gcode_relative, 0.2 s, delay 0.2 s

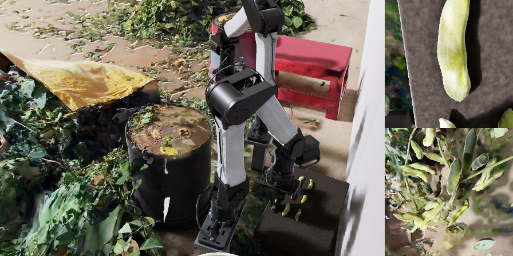R 194 -397 210, -3 3 -100, -95 30 4, 27. L -119 91 175, 2 1 -100, -99 11 -2, 9. Camera -196 923 1048, 30 -74 -60, -93 -38 0

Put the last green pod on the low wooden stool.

T1 G91 G1 X0.0 Y0.0 Z0.0 A0.0 B0.0 C0.0 S27.3
T2 G91 G1 X0.0 Y0.0 Z0.0 A0.0 B0.0 C0.0 S5.8
